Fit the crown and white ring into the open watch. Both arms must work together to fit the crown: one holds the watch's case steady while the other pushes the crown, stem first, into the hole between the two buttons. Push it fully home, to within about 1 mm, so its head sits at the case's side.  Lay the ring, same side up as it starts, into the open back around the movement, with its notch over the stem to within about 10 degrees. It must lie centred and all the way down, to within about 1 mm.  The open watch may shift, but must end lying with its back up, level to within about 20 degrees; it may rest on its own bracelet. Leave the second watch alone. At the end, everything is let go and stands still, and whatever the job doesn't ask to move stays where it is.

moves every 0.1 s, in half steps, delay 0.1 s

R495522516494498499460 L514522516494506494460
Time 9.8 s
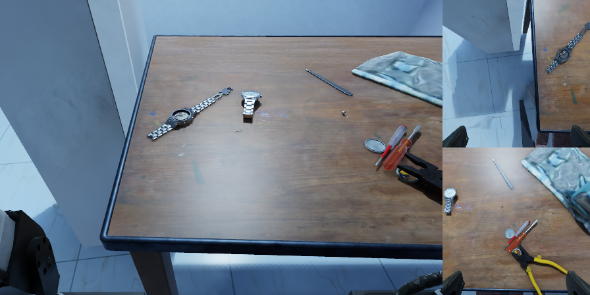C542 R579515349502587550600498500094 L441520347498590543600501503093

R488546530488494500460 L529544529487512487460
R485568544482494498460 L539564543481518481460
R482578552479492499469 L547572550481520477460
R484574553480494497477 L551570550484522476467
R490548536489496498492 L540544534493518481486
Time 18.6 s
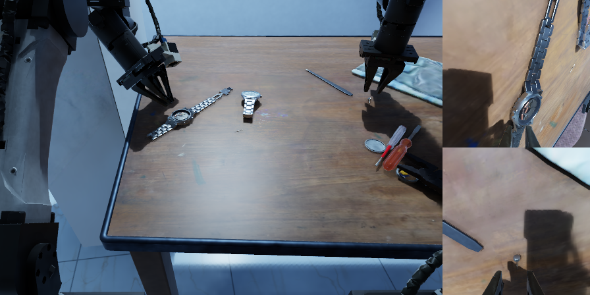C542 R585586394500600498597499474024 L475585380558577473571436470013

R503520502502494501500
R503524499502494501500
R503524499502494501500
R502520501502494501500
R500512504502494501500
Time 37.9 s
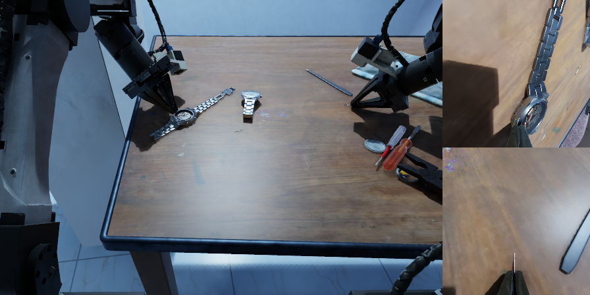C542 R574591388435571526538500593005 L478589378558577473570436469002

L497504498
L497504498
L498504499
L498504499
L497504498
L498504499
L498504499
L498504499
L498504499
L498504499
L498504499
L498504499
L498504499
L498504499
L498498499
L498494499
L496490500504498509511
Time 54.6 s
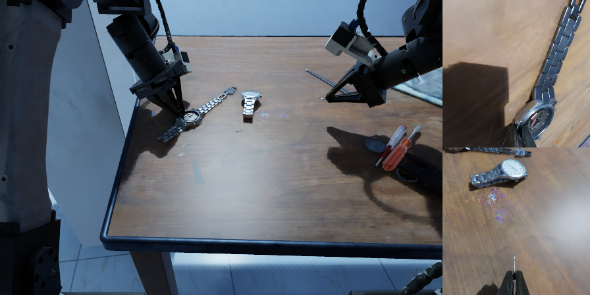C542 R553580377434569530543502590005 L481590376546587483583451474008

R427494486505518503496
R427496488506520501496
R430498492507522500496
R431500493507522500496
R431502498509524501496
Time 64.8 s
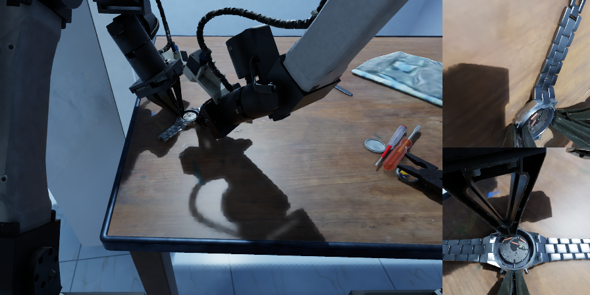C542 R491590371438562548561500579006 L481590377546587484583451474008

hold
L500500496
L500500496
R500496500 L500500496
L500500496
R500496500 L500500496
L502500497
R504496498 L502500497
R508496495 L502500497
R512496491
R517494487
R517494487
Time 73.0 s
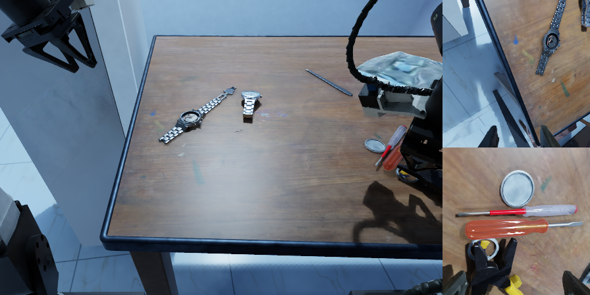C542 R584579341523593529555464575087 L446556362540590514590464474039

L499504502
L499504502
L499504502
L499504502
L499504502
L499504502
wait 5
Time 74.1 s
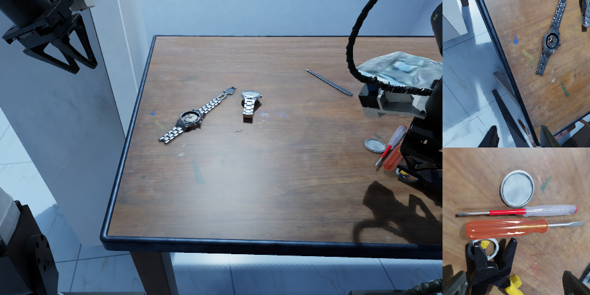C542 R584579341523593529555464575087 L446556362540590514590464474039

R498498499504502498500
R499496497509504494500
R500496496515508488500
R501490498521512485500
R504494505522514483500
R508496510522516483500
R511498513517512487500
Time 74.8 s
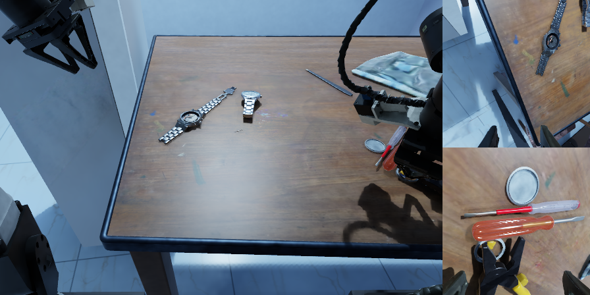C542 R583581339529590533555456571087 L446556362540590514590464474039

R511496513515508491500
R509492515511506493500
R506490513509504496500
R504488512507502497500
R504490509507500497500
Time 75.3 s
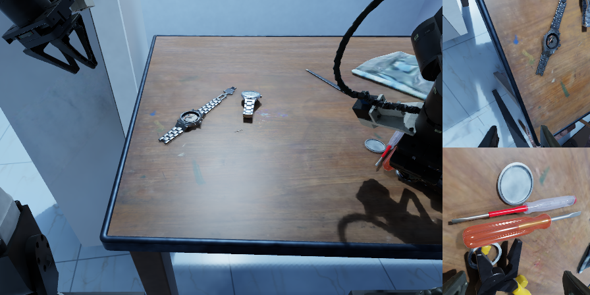C542 R584582340534587536556450566087 L446556362540590514590464474039

R503490507
R503492507
R501492505
R501496503
hold
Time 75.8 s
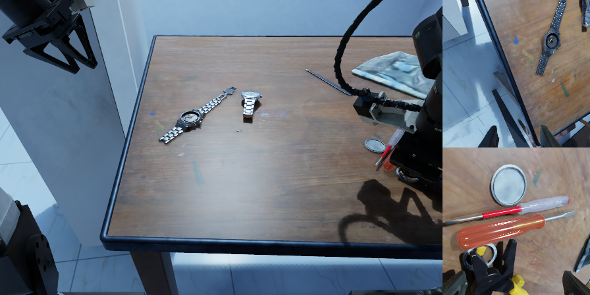C542 R584581341535586538556448565087 L446556362540590514590464474039

hold
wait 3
R502506501
R502510504
R503512507
R505514508
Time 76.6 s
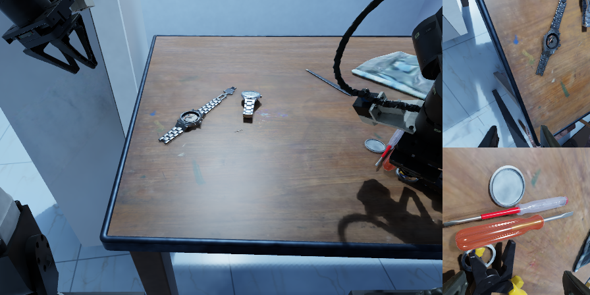C542 R584581341535585539556447564087 L446556362540590514590464474039

R507514507
R507514507
R507512507
R506510506
R505510503
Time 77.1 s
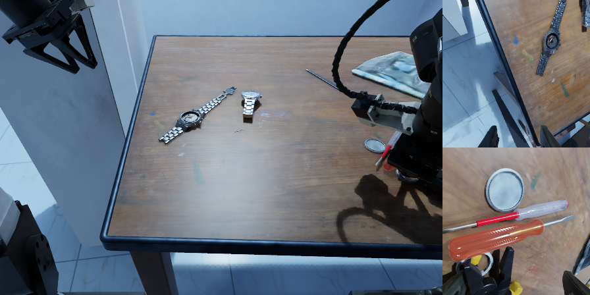C542 R585583342536585539555447564087 L446556362540590514590464474039

R505510503
R505512503
R504512505
R502512504
R502512504
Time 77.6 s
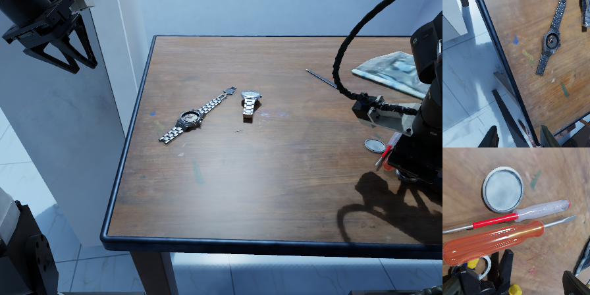C542 R585584343536585539555447564087 L446556362540590514590464474039

R502512501
R502512501
R500512500
R501514498
R501512498
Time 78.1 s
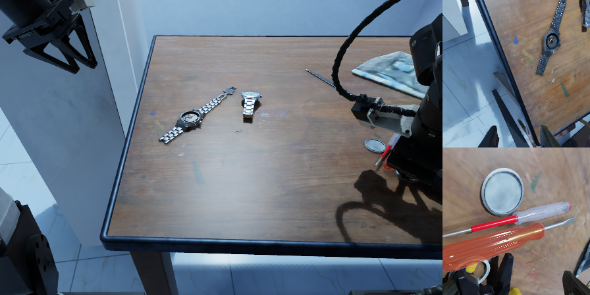C542 R586585343536584540555446564087 L446556362540590514590464474039

R501510498
R501510498
R501510498
R501510498
R500500500500500500500
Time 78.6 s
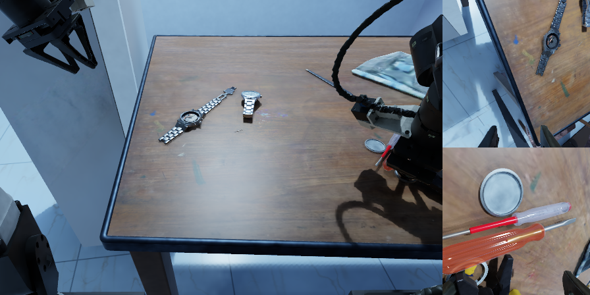C542 R586585344536584540555446564088 L446556362540590514590464474039

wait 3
R501500498
R499498497
hold
R498498496
R498498496
R498498496
R498498496
R498498496
R499498497
R499500497
hold
hold
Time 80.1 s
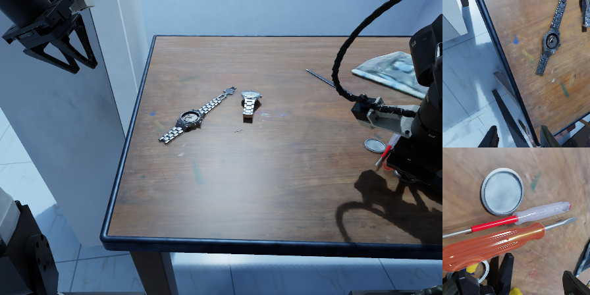C542 R586585343536584540555446564088 L446556362540590514590464474039

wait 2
R498500499
R495500497
R494500494
R493500493
R494502491
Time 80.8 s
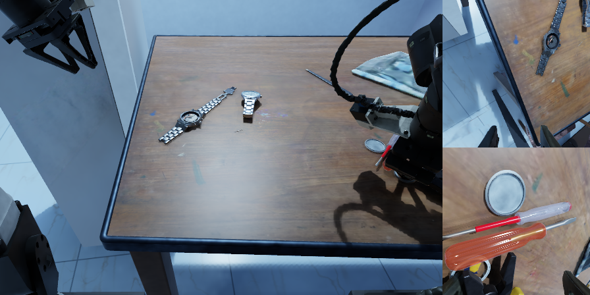C542 R585585343536584540555446564088 L446556362540590514590464474039

R494502491
R494502491
R494502491
R497502493
R500502496
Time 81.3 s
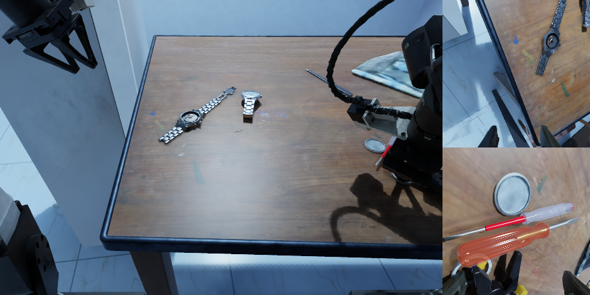C542 R583584342536584541555446564088 L446556362540590514590464474039

R502502497
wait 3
R499502497
R499504497
R499504495
R496502495
R497500498
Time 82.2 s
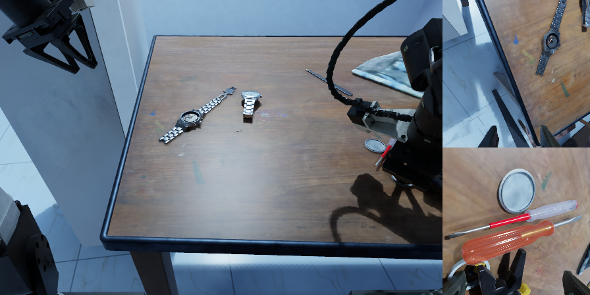C542 R583585341536584540555446563088 L446556362540590514590464474039

hold
R497492501
R499486502
R496470500
R493456500
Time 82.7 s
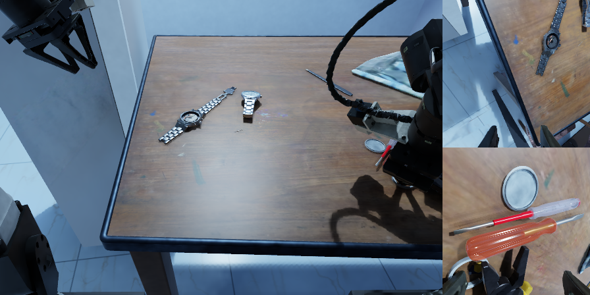C542 R583585340536585539556447564088 L446556362540590514590464474039

R488458500492500509460
R484468495481500519460
R481488486468500530460
R475506475460500534463
R471516471458498538471
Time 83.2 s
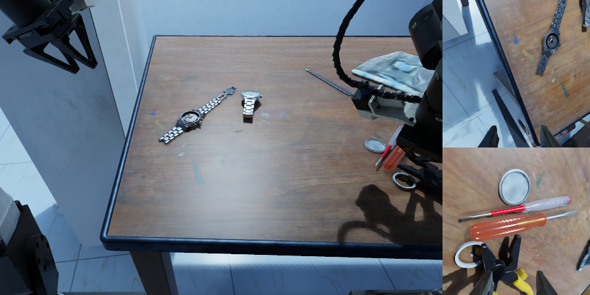C542 R582579339531590532560455567031 L446556362540590514590464474039

R468516471461496537489
R471510478470494531500
R471506482475494529500
R473504483476494528500
R474504484475494529500
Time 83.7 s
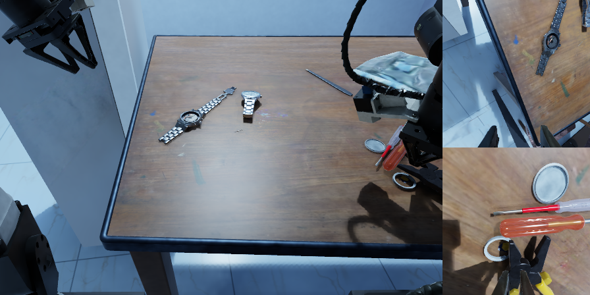C542 R579582335516598513566480572012 L446556362540590514590464474039

R477504488476494528500
R477502488477494526500
R479500492483494520500
R483498494491494515500
R486496496495496511500
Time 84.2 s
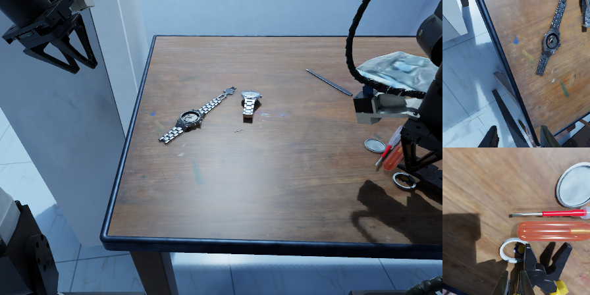C542 R577583333505600501567496574012 L446556362540590514590464474039

R488496497496496510500
R489496498496496510500
R491496499498496508500
R493496500498496508500
R495496501
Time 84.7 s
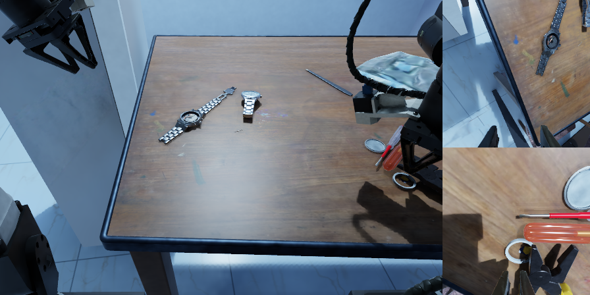C542 R576583333502600499567499574012 L446556362540590514590464474039

R497498501
hold
hold
hold
hold
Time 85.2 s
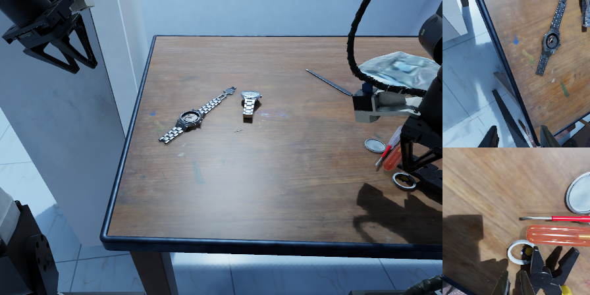C542 R576582333500600499566501575012 L446556362540590514590464474039

hold
R500510496
R501520491
R501522491
R500526488
R501526491
R501528491
R501526491
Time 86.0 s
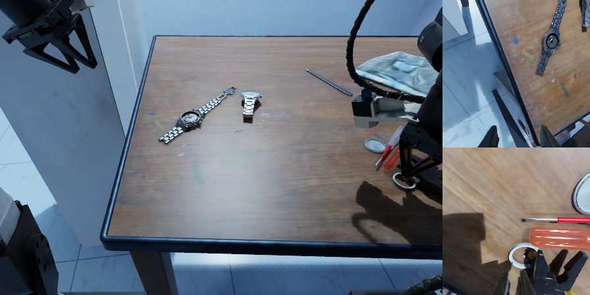C542 R576585332500600499566501575012 L446556362540590514590464474039

R500526493
R500526496
R500522496
R500516496
R500512496
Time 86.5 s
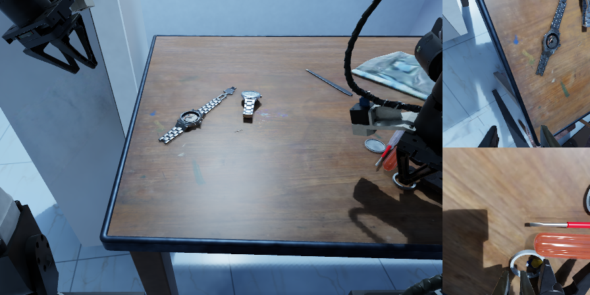C542 R576588331500600499566501575012 L446556362540590514590464474039

R500510496
R500510493
R500510493
R500508493
R499504497
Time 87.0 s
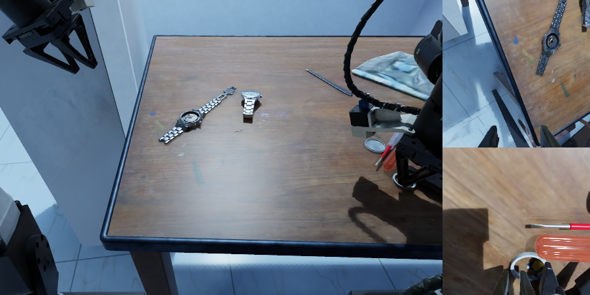C542 R576589331500600499566501575012 L446556362540590514590464474039

hold
hold
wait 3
R501504498
R501508498
R500510500
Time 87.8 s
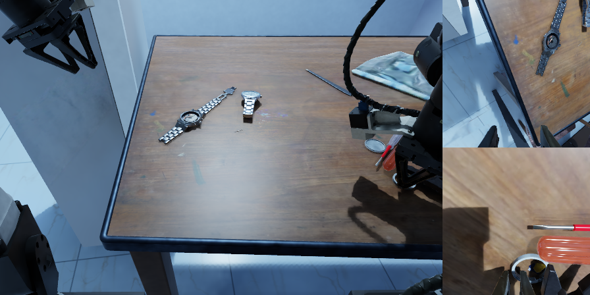C542 R576589331500600499566501575012 L446556362540590514590464474039

R500508500
R501508503
R502506501
R502506501
hold
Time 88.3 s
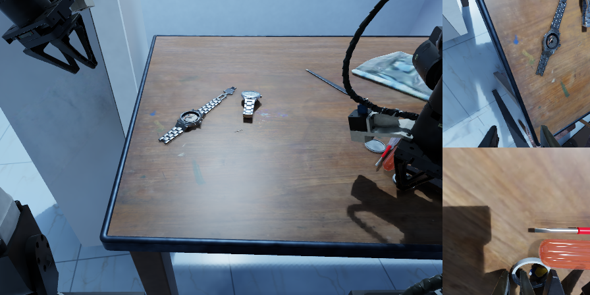C542 R576591331500600499566500575012 L446556362540590514590464474039

hold
hold
hold
hold
hold
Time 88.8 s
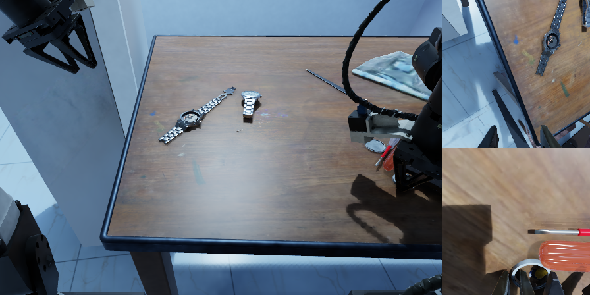C542 R576591331500600499566501575012 L446556362540590514590464474039

hold
R500502500
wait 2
R501500498499502497488
R500500500499502497488
hold
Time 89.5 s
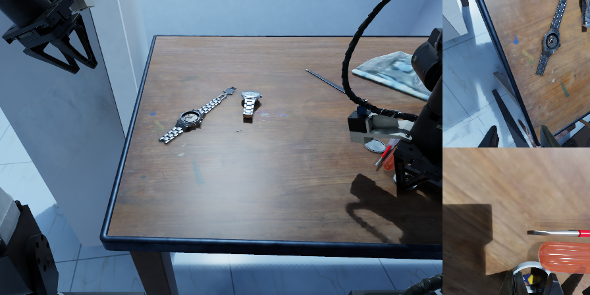C542 R576591331500600499566501575004 L446556362540590514590464474039

hold
hold
hold
hold
hold
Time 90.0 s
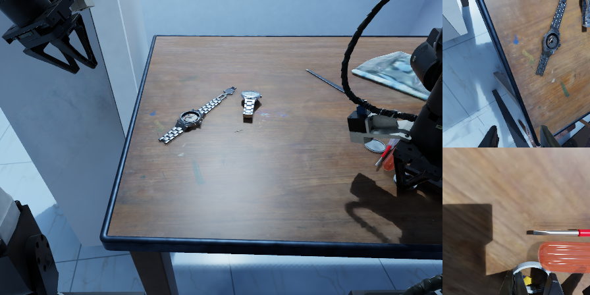C542 R576591331501600499567500575004 L446556362540590514590464474039

hold
hold
R500498500
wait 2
R501498503
R500498504
R501498505
R502498508
R503498511
R502498513
R503498514
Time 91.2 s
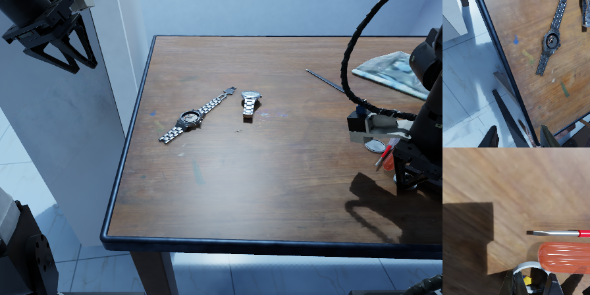C542 R576591331501600498567501574004 L446556362540590514590464474039

R504498516
R503498518
R504500521
R504500524
R506500525507500500497
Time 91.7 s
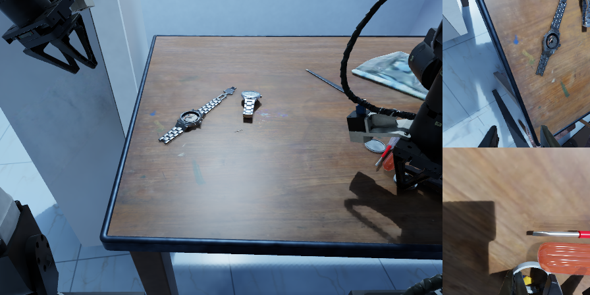C542 R576591331501600496567503574004 L446556362540590514590464474039

R506500525507500500497
R504500524507498500497
R504500524507498500497
R506500525510500499497
R505500522510500499497
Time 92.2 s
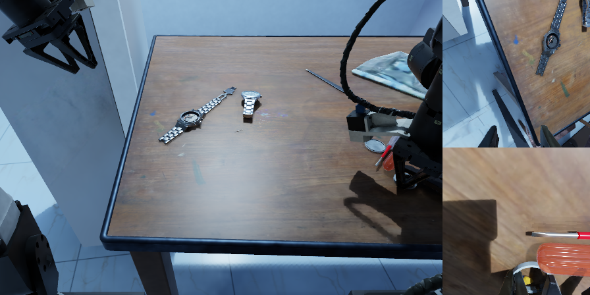C542 R576591331500600495567504574004 L446556362540590514590464474039

R505500522510500499497
R505500522510500499497
R505500519507500500497
R504500516507500500497
R501498510
R502498508
R500498507
R501498505
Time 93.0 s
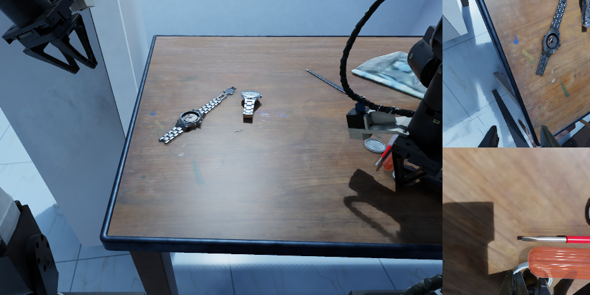C542 R576591333501600498567501575004 L446556362540590514590464474039

R500498504
hold
hold
hold
R500498496
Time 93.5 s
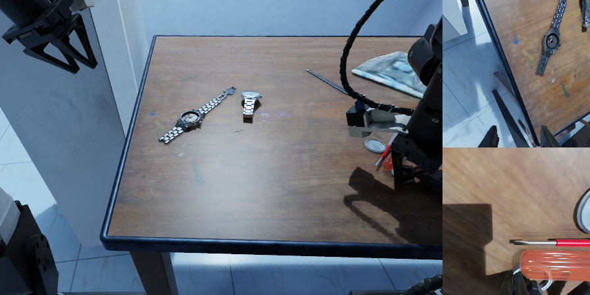C542 R576591334501600500566500575004 L446556362540590514590464474039

R500498496
R498498496
R498500496
R498500496
R498500496
R498500496
R498500496
hold
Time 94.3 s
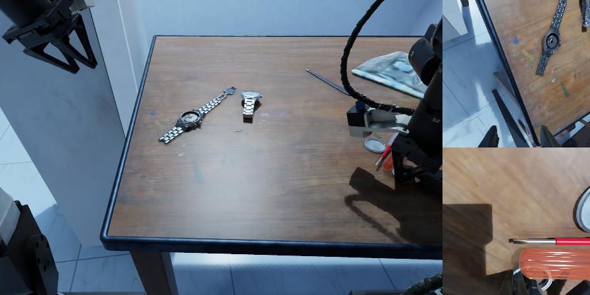C542 R577591334501600499567500575004 L446556362540590514590464474039

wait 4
R498498499
R499496497
R498494496
R498494496
R498492496
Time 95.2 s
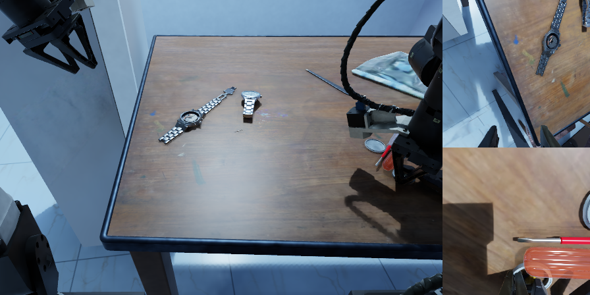C542 R576591333501600498567501575004 L446556362540590514590464474039

R498492496
R498492499
R498492499
R498494499
R498494499
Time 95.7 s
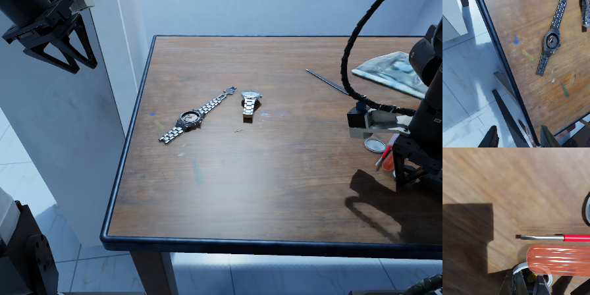C542 R576591333501600498567501575004 L446556362540590514590464474039

R497494501
R498496499
hold
hold
R498502496
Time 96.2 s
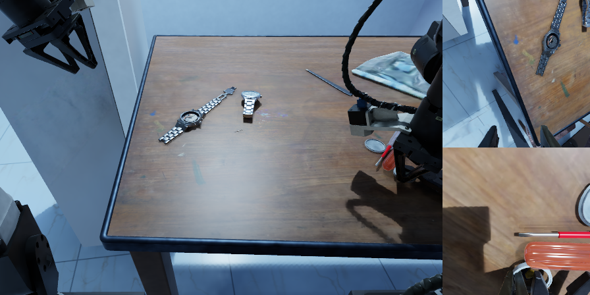C542 R576590333501600499567500575004 L446556362540590514590464474039

R498502496
hold
hold
hold
hold
hold
